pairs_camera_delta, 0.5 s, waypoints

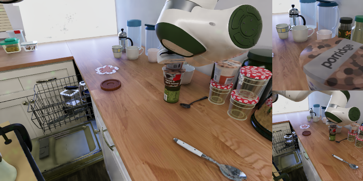R 161 -113 580, -7 -2 100, 99 -8 6, 83. Camera 384, -2 -86 -51

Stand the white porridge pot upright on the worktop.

position x=-5 y=-9 z=+19 rotation rx=-0.5 ry=+1.5 rz=+1.5
